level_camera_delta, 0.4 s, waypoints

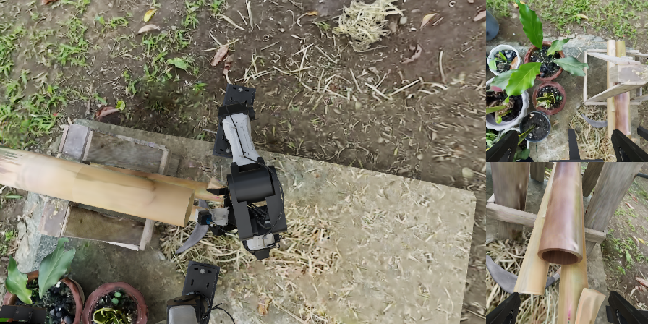R -99 1047 31, -78 57 26, 11 -29 95, 87. L -401 667 -210, -46 88 10, 21 0 98, 94. Camera 1472, 0 99 15, 100 0 0

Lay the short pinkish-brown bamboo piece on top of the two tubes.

R514484494508498499501 L500500500500500500501
